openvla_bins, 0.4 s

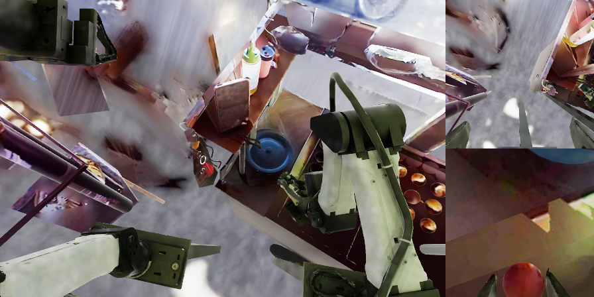R 228 175 781, -13 9 99, 79 -59 16, 44. L -203 -137 344, 18 -7 98, 98 11 -18, 92. Camera 829, -9 -37 -92

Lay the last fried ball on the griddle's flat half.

128 128 129 128 128 128 119 128 128 128 128 128 128 255
